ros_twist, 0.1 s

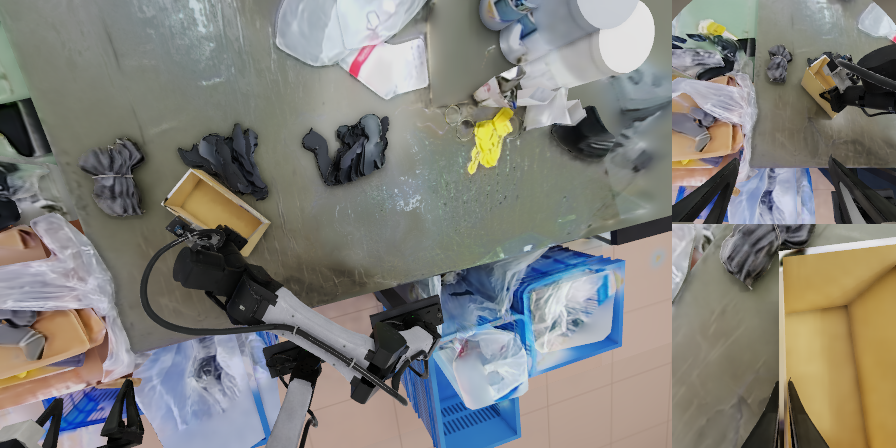R 412 295 67, 38 40 -83, 57 -81 -13, 6. L 246 450 304, 60 -3 -80, -3 -100 1, 92. Camera 493 87 710, -20 -13 -97, -22 -96 17

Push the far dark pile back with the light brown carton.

right_twist: {linear: {x: -0.057, y: 0.065, z: 0.031}, angular: {x: -0.10, y: -0.14, z: -0.01}}
right_gripper: {position: 0.000}
left_twist: {linear: {x: 0.000, y: 0.000, z: 0.000}, angular: {x: 0.00, y: 0.00, z: 0.00}}
left_gripper: {position: 0.092}
